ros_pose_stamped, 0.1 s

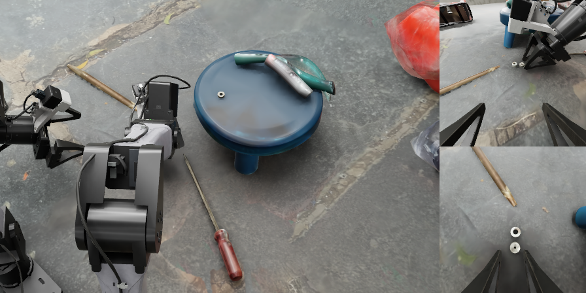R 369 188 23, 28 54 -79, 89 -46 0, 36. L 264 294 58, 78 -42 -46, -48 -88 0, 92. Camera 13 -320 856, 43 38 -82, 66 -75 0
right_pose: {position: {x: 0.3690, y: 0.1879, z: 0.0229}, orientation: {x: -0.808, y: -0.493, z: -0.274, w: 0.169}}
right_gripper: {position: 0.0359}
left_pose: {position: {x: 0.2638, y: 0.2943, z: 0.0581}, orientation: {x: 0.828, y: -0.211, z: 0.504, w: 0.127}}
left_gripper: {position: 0.0919}

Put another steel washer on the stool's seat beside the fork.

right_pose: {position: {x: 0.3782, y: 0.1957, z: 0.0278}, orientation: {x: -0.799, y: -0.490, z: -0.300, w: 0.180}}
right_gripper: {position: 0.0361}
left_pose: {position: {x: 0.2639, y: 0.2941, z: 0.0584}, orientation: {x: 0.827, y: -0.212, z: 0.505, w: 0.128}}
left_gripper: {position: 0.0920}
